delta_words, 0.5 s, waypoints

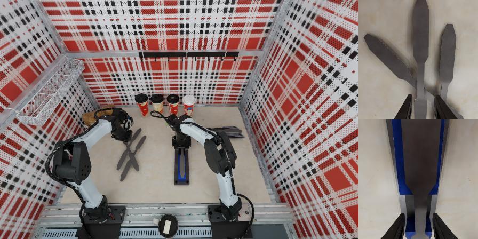R 10 804 451, 1 100 -2, 100 -1 0, 37. L -318 788 510, 6 97 24, 97 0 -26, 29. Camera 883, 0 76 64, 100 1 0

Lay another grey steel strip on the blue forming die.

R right 1 up 4 near 1 tipaway 0 close 37 L down 43 away 9 tipaway 1 ccw 1 close 1
